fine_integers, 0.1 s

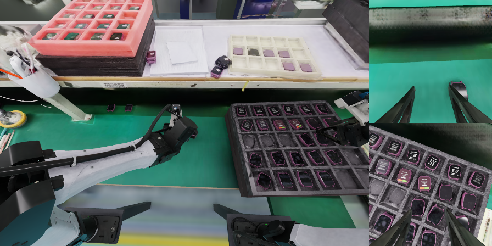R 327 -524 164, 49 20 -85, 40 -92 2, 60. L 384 6 60, 77 -4 -64, -3 -100 2, 60. Camera 119 -40 565, 48 3 -88, 3 -100 -2
32708,-52397,16448,-28654,-6095,-8295,5990,38363,554,6009,28158,-291,13122,6001

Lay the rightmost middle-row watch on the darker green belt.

32575,-56533,16804,-28107,-7710,-9039,6034,38419,-2455,7369,27786,397,13592,5986
